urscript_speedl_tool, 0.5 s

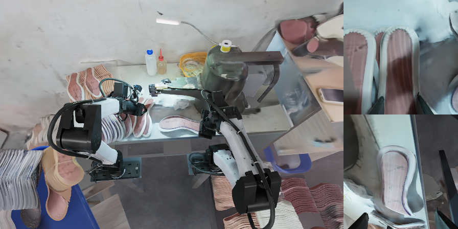R 138 738 353, -22 94 27, -18 23 -95, 75. L -157 793 477, 44 81 39, 87 -28 -40, 34. Camera 838, 0 87 49, 100 0 0

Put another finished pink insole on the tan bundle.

speedl(in_tool([0.000, 0.000, 0.000, 0.00, 0.00, 0.00]), a=5) # right
rq_move(43) # right
speedl(in_tool([0.002, -0.001, 0.000, -0.02, 0.00, 0.00]), a=5) # left
rq_move(57) # left
